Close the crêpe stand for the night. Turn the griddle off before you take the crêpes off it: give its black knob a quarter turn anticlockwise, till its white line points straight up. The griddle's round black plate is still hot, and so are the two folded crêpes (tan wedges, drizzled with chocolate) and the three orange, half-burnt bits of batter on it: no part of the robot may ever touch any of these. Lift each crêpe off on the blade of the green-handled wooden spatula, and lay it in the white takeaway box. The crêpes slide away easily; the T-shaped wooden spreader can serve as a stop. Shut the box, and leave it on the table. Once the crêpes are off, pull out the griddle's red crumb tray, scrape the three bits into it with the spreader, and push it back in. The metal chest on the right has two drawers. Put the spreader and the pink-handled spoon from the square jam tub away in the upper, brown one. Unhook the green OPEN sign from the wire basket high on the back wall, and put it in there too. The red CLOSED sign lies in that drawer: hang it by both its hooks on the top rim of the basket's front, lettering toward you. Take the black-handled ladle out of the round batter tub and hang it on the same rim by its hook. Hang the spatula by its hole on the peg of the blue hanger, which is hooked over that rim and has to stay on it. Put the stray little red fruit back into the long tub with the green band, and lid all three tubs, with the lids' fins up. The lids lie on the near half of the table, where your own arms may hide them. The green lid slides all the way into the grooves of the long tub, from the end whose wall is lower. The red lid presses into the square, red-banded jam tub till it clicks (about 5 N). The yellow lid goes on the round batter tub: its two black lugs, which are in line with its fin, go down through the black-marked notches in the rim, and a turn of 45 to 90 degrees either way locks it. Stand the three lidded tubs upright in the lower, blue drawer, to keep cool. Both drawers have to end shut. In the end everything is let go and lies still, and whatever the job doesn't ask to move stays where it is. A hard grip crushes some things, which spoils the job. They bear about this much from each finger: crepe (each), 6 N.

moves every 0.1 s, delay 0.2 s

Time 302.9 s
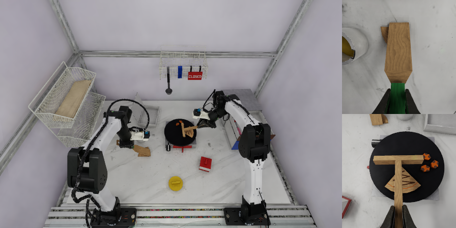C550 R538694389437577495492501600012 L446696358510600502517500402018

hold
hold
hold
hold
hold
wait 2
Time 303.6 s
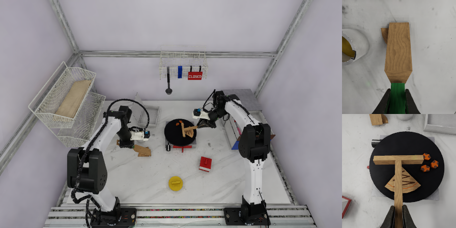C550 R538694389437577495492501600012 L446695358510599502517501402018

hold
R493498493500501500490 L497491497500499499490
R486496485500502500490 L494482496501497497490
R477493475500504500490 L490483494503495494490
R470485472502505501490 L488487494505492492490
R469479474504507501490 L488495493506492490490
R470481478505509501490 L489503492505492489490
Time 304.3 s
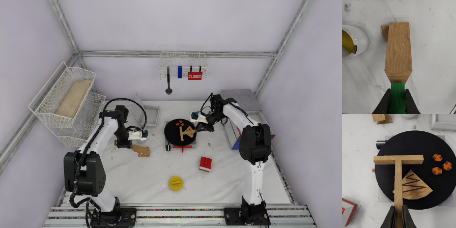C550 R533696381437577492494506600012 L443691356514599506522502403018

R472486479505511501490 L490506495506492489490
R472490480504512501490 L491506499507492488490
R472491481504513501490 L492506501508492488490
R471490483505514501490 L492505502509492488490
R471491483505516502490 L493506502509492489490
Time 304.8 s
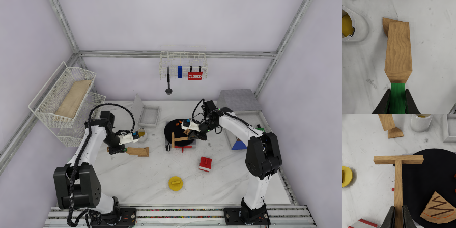C550 R521693367436577497501505600012 L438693350525596512535502406018

R471491483505517502490 L494507503509493489490
R471493484506519503490 L496508504509493489490
R471494486506521503490 L496508505509493489490
R471497488506523504490 L497508506509493489490
R472499490507525505490 L497508507509493489490
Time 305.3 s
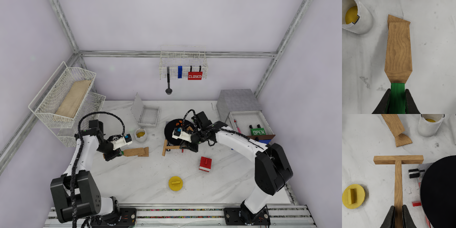C550 R510694352438578505515505599012 L434697347534591522547503412018

R473503492507526506490 L497509507509493489490
R474505494508526506490 L496509506509493489490
R475506497508527507490 L496508507509493490490
R476506499509527508490 L496507507510493490490
R478509500509527509490 L497507507510493490490
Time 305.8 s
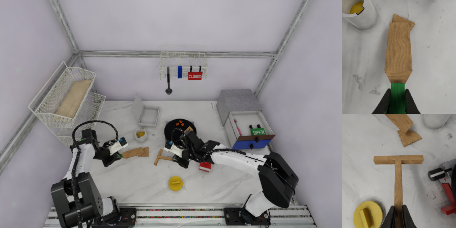C550 R500704339443580520538504592012 L431703345542585532558503418018

R478511501509526510490 L497508507510493490490
R480515503508526510490 L496508507510493490490
R481520503507524509490 L496507508509493490490
R486512508506520508490 L497503509508494492490
R490500513506515508490 L497504509508495492490
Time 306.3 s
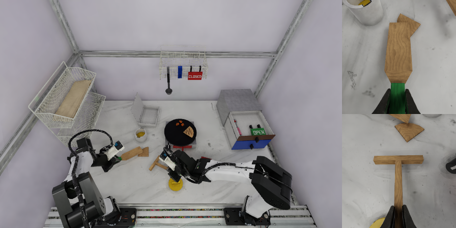C550 R494713331447578534556502583012 L430707344546578542565502424018

R492490517507511508490 L497507508507494491490
R492489515507508507490 L496511508506493490490
R494491513506506505490 L497514509506494491490
R495492512505505505490 L498509510505496493490
R495494509504503504490 L498508511505497494490
